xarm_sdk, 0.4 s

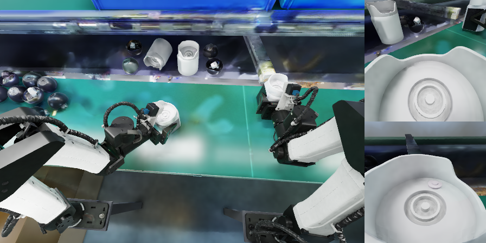R 427 -337 61, 97 -3 -25, -3 -100 0, 81. L 321 55 59, 71 -62 -33, -66 -75 0, 82. Camera 62 -37 601, 42 5 -91, 6 -100 -3
right.set_servo_cartesian([427.0, -337.4, 61.3, 179.4, -75.8, -1.0])
right.set_gripper_position(731)
left.set_servo_cartesian([320.6, 55.5, 59.1, -179.6, -70.7, -41.4])
left.set_gripper_position(739)

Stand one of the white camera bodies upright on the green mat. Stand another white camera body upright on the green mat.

right.set_servo_cartesian([427.9, -338.0, 50.3, 177.8, -77.2, 1.1])
right.set_gripper_position(362)
left.set_servo_cartesian([314.4, 59.5, 51.8, -179.8, -72.2, -41.3])
left.set_gripper_position(366)
